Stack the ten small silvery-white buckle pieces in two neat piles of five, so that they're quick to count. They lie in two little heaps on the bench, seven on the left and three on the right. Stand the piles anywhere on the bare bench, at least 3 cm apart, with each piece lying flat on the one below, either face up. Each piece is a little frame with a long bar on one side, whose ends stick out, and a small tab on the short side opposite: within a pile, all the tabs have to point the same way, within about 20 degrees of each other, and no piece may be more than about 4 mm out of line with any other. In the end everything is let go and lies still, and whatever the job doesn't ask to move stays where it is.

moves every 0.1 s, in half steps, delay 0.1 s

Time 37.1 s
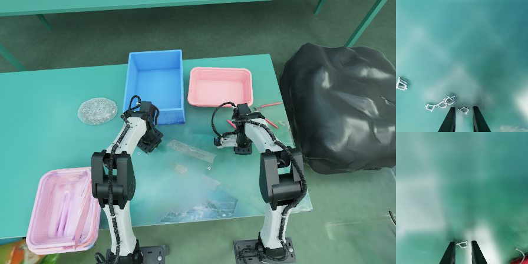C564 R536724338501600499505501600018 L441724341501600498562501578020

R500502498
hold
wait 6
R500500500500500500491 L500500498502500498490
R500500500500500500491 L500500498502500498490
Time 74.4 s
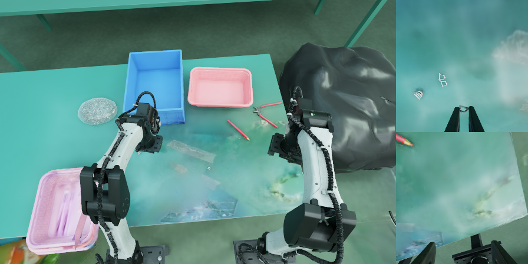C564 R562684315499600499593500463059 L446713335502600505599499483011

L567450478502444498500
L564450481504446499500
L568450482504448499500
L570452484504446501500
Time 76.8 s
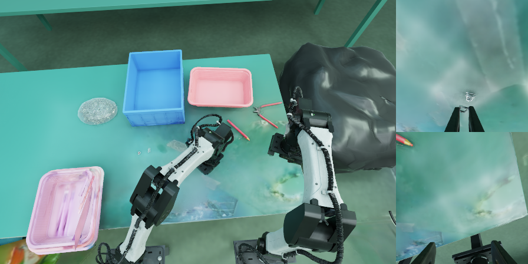C564 R562684315499600499593500463059 L500719317500600496569504572011

L507498518508458499500
L503496515506470501500
L501496514506482501500
L500496512504488501500
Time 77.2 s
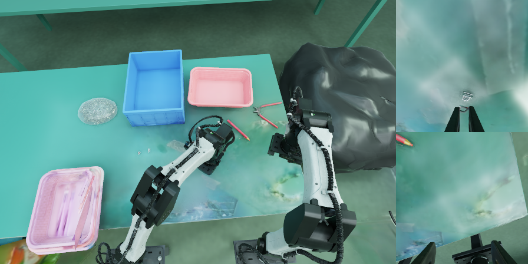C564 R562684315499600499593500463059 L501719317500600497558503582011

L500496512506490501500
L500496512506492501500
L500494512504494501500
L500496510504496503500
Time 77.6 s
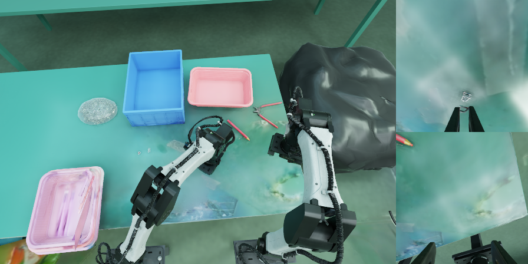C564 R562684315499600499593500463059 L502719318501600497555502584011

L498496510
L495496505
L494498501
L496498501
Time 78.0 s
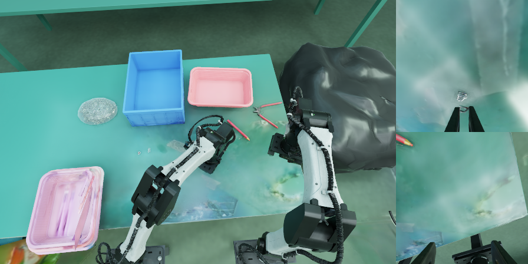C564 R562684315499600499593500463059 L502719319501600499553501585011

L496498499
hold
L497500495
L497500495
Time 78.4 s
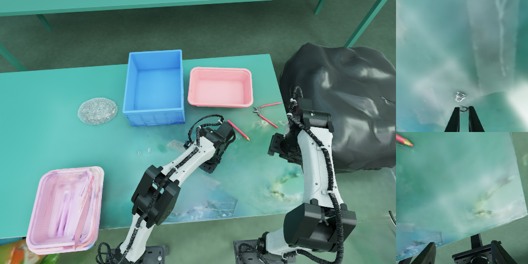C564 R562684315499600499593500463059 L502719319500600499553500585011

L497500495
L497500495
L497500495
L497500495
L496500497
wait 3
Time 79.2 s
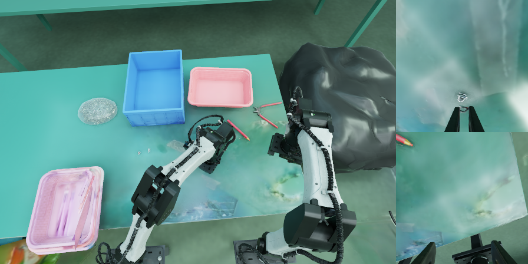C564 R562684315499600499593500463059 L501719319500600499553501585011

hold
L502504498
L503508496500502498500
L505512497
L505516495500504498500
L505520495
L505522495
L507522497
L508522499
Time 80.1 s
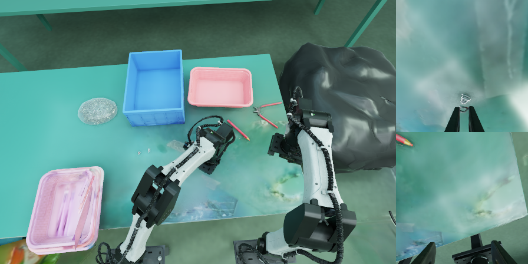C564 R562684315499600499593500463059 L501720318499600498553503585011

L510520500503504496500
L510518500503504496500
L510516502503504496500
L508516499
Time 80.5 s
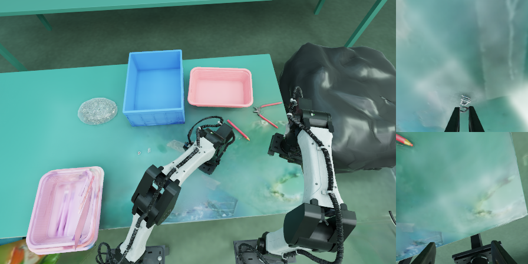C564 R562684315499600499593500463059 L501720318499600498553502585011

L508516499
L508512499
L508506501
L506502503
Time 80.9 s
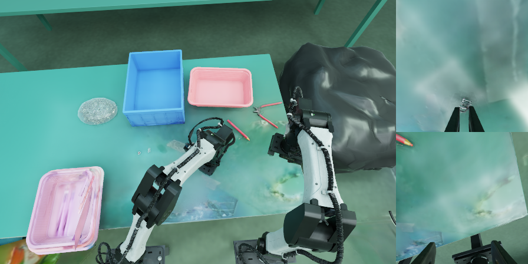C564 R562684315499600499593500463059 L502722318500600499554501584011

hold
hold
hold
hold
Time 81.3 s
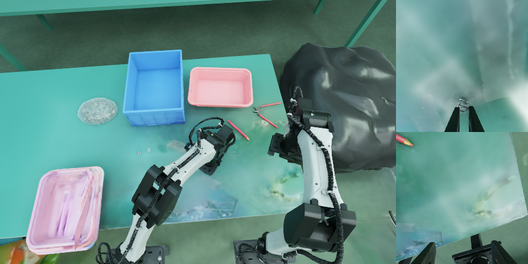C564 R562684315499600499593500463059 L502722318500600499555500584011

L498500498498500500515
L498500498498500500515
L498500498498500500509
hold
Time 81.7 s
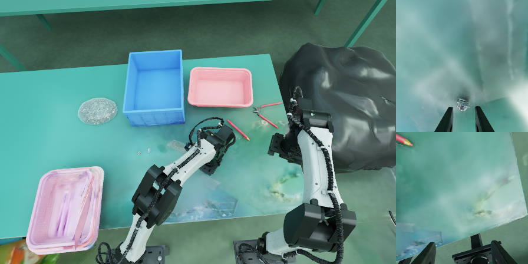C564 R562684315499600499593500463059 L502722318500600499555500583025

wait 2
L502480502502500498500
L505458507507500493500
L505444507510500492500
L506430509512500490500
L494410513512512490500
L479392516512522492500
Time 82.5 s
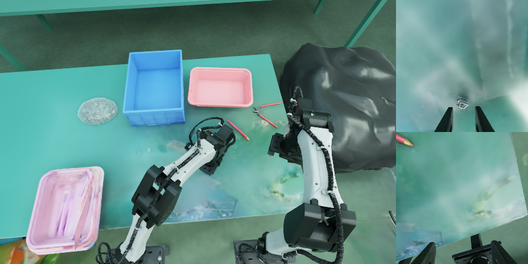C564 R562684315499600499593500463059 L502721318501600500556500583025

L452398520509530496491
L428410528507532497491
L431428524506528499495
L425442521504530499500
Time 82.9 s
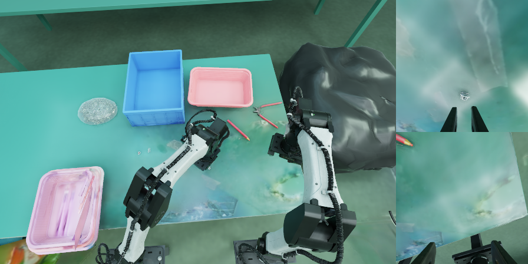C564 R562684315499600499593500463059 L496714322503600501565497576017

L424452515504534499500
L431456510504530499500
L423458510504530501500
L420458516504532501500
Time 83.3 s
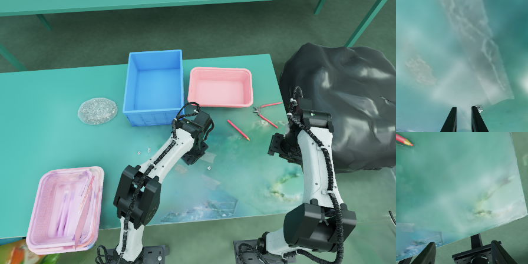C564 R562684315499600499593500463059 L485712325503600500575498567017

L429458511504530501500
L425458513504532501500
L421460512504534501500
L430460508504530501500
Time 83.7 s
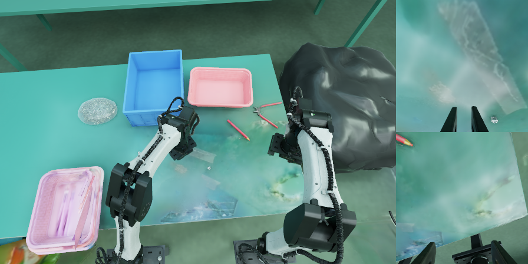C564 R562684315499600499593500463059 L474712329502600499583499556017

L423460510504532501500
L421460512504534501500
L429458510504530501500
L429476511504530501500
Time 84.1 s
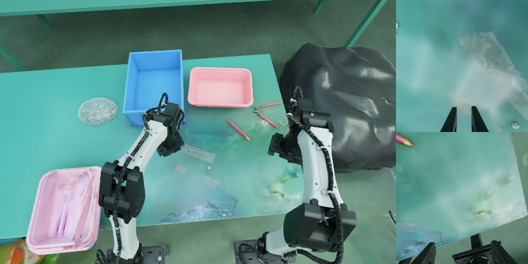C564 R562684315499600499593500463059 L462712332502600497589500545017

L433494512504530501500
L430510514504532501500
L430518518506530501500
L436520527508530501500
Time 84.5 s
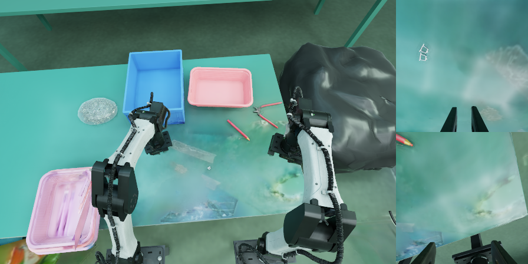C564 R562684315499600499593500463059 L451714332501600495594500533017

L448520529508528501500
L456522529508524501500
L469516523506518503500
L472512521508516503500
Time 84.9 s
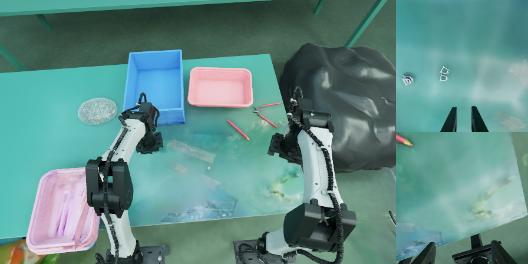C564 R562684315499600499593500463059 L443717334502600495598499522017

L474510520508516503500
L474510520508516503500
L472512517506514503500
L473512515506514503500
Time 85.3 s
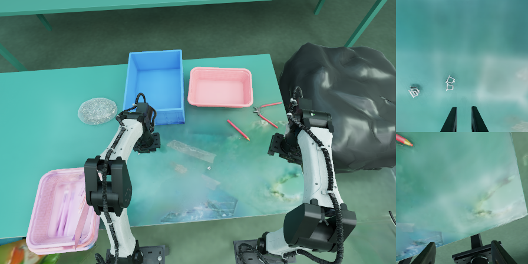C564 R562684315499600499593500463059 L441719336502600496599499514017

L477510514506512503500
L481510513506520503500
L487512514506526503500
L490510512506522503500
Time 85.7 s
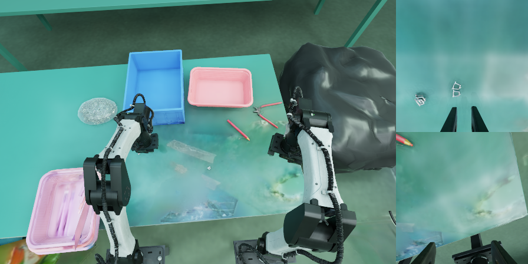C564 R562684315499600499593500463059 L439720336502600496600498506017

L490506510506514503500
L490502510506506503500
L490500512506502503500
L490498512
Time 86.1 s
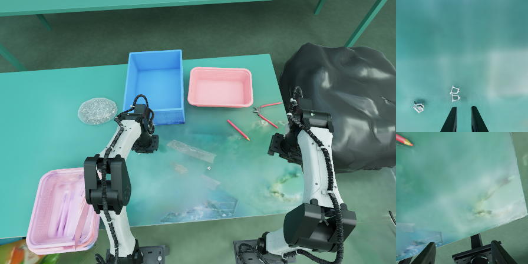C564 R562684315499600499593500463059 L439722336502600496600498499017

L490498512
L490500510
L490498508
L495498505
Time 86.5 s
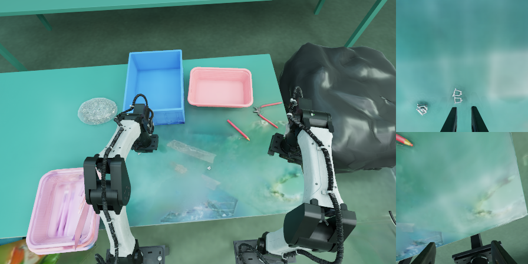C564 R562684315499600499593500463059 L438722337501600498600499498017

hold
hold
hold
hold
